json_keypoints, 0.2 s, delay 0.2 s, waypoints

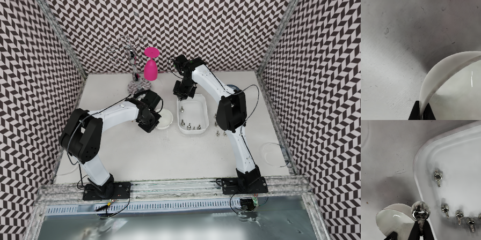R 418 -34 133, 10 23 -97, -25 -93 -25, 6. L 298 102 68, 20 -19 -96, 73 -63 27, 6. Camera -184 -2 891, 53 -3 -85, -4 -100 1
{"right": {"points": [405.9, -62.1, 249.1, 421.2, -21.8, 136.3, 414.7, -46.3, 129.7]}, "left": {"points": [273.7, 124.7, 183.7, 307.3, 94.3, 71.9, 288.6, 110.4, 64.8]}}

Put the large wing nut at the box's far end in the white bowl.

{"right": {"points": [371.8, -26.1, 250.8, 369.8, 26.0, 142.2, 369.2, 7.3, 135.1]}, "left": {"points": [273.9, 125.0, 184.5, 305.4, 96.5, 71.8, 290.6, 108.8, 66.3]}}
